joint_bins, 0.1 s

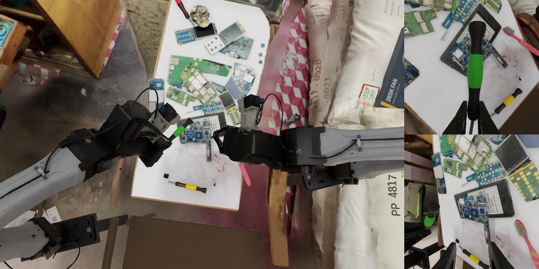R joints 74 77 47 -24 21 88, 150 -91 130, 50 43 -76, -19 -80 -57, 39. L joints -57 90 57 -25 15 -2, 171 54 110, 6 -57 -82, -87 -44 24, 15. Camera 10 2 829, 22 -6 -97, -23 -97 1

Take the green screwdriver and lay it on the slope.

128 133 135 113 123 123 122 128 125 123 128 127 142 0
